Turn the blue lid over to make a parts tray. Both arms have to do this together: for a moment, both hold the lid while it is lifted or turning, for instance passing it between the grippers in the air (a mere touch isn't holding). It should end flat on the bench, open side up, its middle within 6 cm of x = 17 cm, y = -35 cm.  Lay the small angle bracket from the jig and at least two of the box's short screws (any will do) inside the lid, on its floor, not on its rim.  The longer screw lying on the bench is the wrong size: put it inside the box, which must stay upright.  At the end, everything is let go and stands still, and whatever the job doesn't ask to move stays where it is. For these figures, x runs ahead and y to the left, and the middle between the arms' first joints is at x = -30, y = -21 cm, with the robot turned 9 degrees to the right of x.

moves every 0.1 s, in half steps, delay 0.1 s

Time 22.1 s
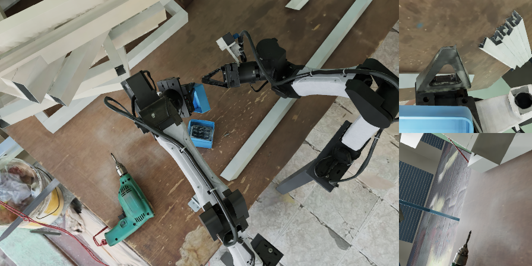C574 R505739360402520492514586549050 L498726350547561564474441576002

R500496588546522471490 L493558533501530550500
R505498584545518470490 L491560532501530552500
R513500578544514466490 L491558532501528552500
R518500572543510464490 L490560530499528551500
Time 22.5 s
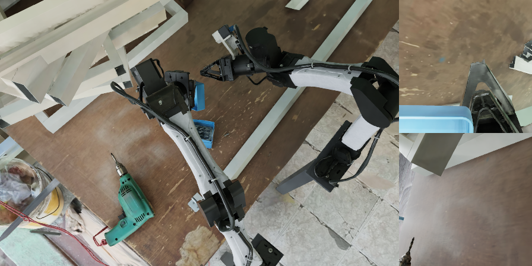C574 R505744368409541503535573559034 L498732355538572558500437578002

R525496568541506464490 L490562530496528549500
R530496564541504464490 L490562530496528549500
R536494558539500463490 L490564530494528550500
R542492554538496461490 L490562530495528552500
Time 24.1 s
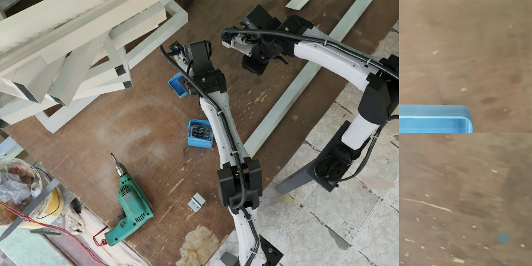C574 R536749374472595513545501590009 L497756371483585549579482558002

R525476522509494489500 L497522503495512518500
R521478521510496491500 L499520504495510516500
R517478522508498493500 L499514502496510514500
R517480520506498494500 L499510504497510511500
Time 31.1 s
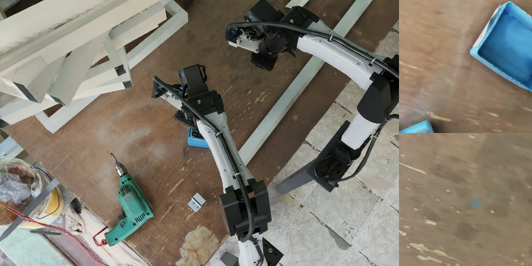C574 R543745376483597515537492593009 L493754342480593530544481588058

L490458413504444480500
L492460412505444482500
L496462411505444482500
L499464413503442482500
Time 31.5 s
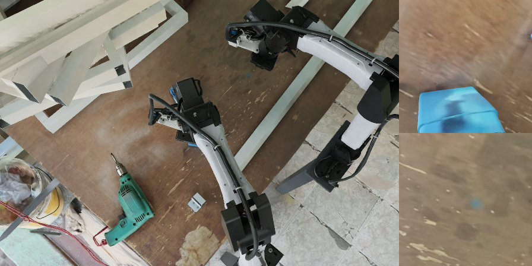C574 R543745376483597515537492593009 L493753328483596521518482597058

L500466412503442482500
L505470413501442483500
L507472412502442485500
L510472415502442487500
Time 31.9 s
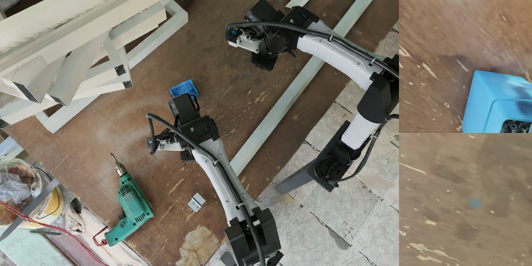C574 R543745376483597515537492593009 L494753314488598513489486598058

L510474415500442487500
L510472422508444491500
L510472428515446495500
L508470437526450503500
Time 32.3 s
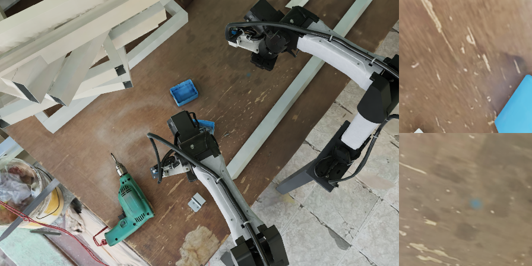C574 R543745376483597515537492593009 L497752301492599508463490592058

L505468446535452506500
L507474448538456507500
L510482449537458505500
L508500458523466501500
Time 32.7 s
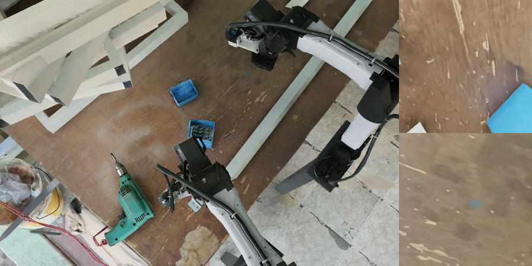C574 R543745376483597515537492593009 L499750292485596523445473579058

L505514469510476497500
L502520479503482495500
L499516482501486496500
L497508484501488498500
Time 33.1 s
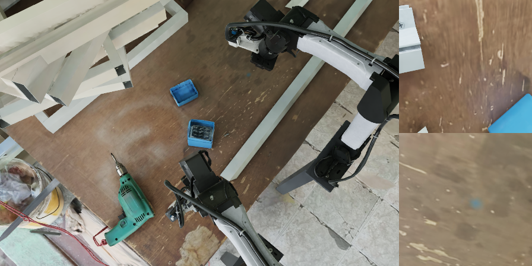C574 R543745376483597515537492593009 L500754288484595525437470571058

L497504489501490498500
L497504489502492499500
L497506489502492499500
L496508487501492498500
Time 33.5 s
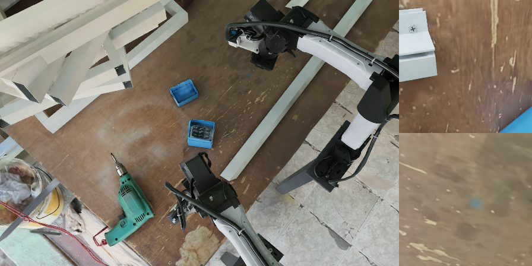C574 R543745376483597515537492593009 L501757286485596523434472570058

L495502489502492499500
L494496494502494501500
L494492495504496501500
L494490495
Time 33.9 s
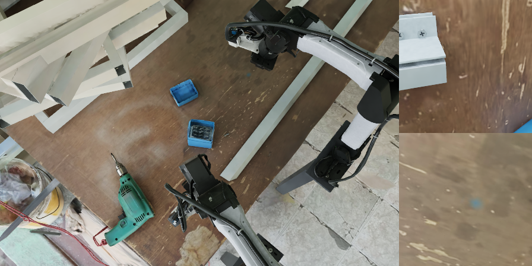C574 R543745376483597515537492593009 L501758285485596522433474569058

L494490495
L494490495
L494490495
L494490495
L495490497
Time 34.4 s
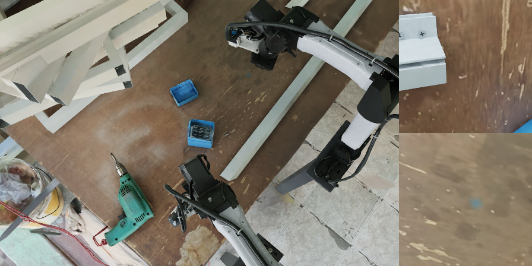C574 R543745376483597515537492593009 L501758285486596523432474569058

L498492499
L499496498
hold
hold
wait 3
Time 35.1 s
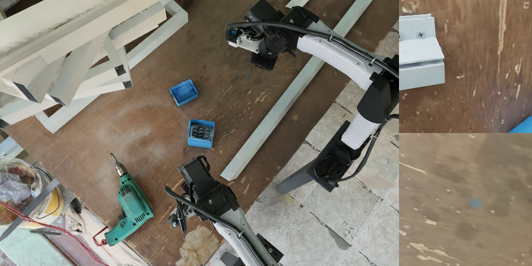C574 R543745376483597515537492593009 L501757285485596524432472568058

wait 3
L499512498495498497500
L497524497490498495500
L500554492479498487500
L501580489469498482500
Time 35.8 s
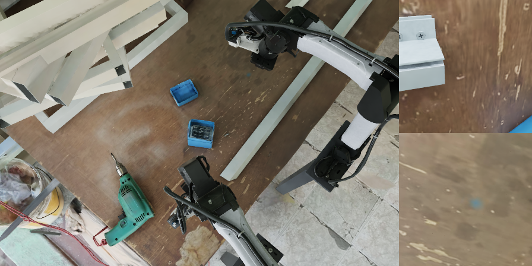C574 R543745376483597515537492593009 L501759285486596522431474568058

L502568491474500485500
L505568488474500485500
L506570486474500483500
L506566486476500484500
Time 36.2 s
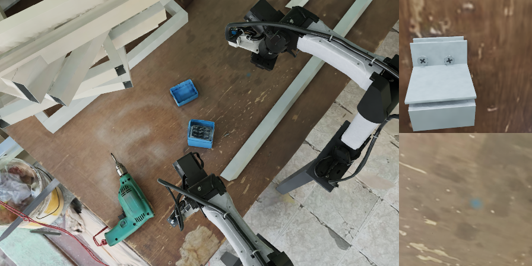C574 R543745376483597515537492593009 L501769283494599508429490570058

L505550490482500489500
L503526495490502495500
L503516497493502496500
L502510499495502497470
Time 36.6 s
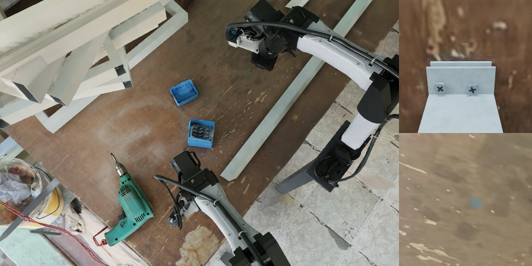C574 R543745376483597515537492593009 L502776281500600500429499570058

L502510499495502497470
L502510499495502497485
L502510499497502497495
L502510499497502497495
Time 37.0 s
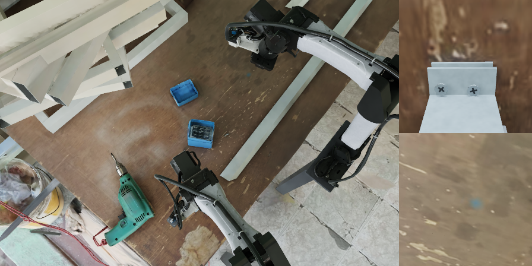C574 R543745376483597515537492593009 L502776281500600500429500570033

L502510499495502497495
L499498502500502500505
L497488505505502503500
L492458515513504509500
L486430523522506516500
L479408540519516515500
L475396556514526512500
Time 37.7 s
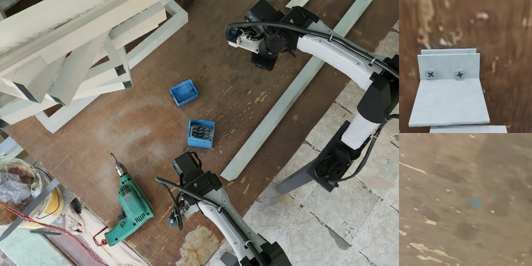C574 R543745376483597515537492593009 L501770282496600507429492570033

L472400571505540509500
L473410577497550505500
L476440578493556504500
L481458581495562506500
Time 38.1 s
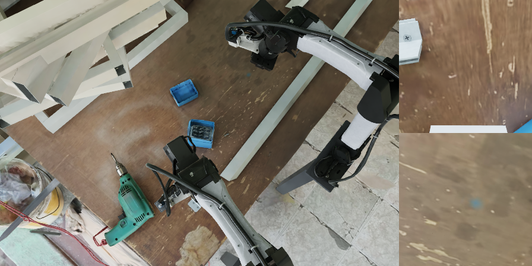C574 R543745376483597515537492593009 L496753291493599510441488580033

L485476580498564507500
L486488579501564510500
L488498579502564512500
L490502578502564512500
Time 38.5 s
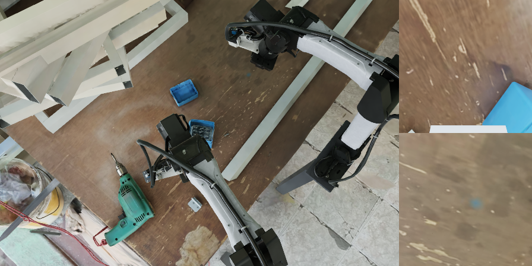C574 R543745376483597515537492593009 L492749303493599512465486593033

L488502583504562513500
L488504585504562513500
L492506584503562516500
L492508584503564516500
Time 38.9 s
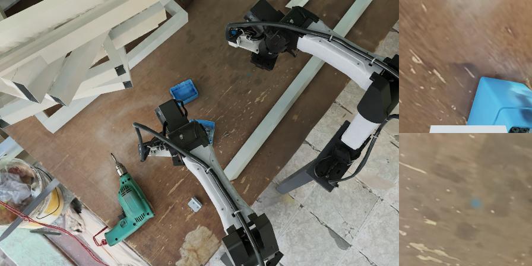C574 R543745376483597515537492593009 L489749313491598516493483598033

L494510583503564518500
L494510583503564518500
L498512582501562518500
L500512584501562518500
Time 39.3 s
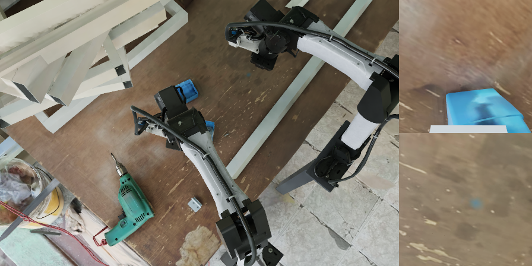C574 R543745376483597515537492593009 L487750325488597522521481596033

L502514583502562520500
L503514585502562520500
L504516582503562522500
L505518584503562522500
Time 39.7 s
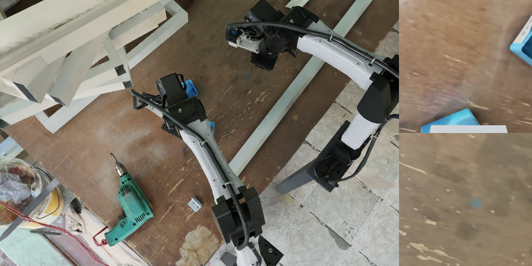C574 R543745376483597515537492593009 L486752336487595528548482586033

L508520581501562523500
L510522581501560523500
L513524578501556523500
L515524571502550520500
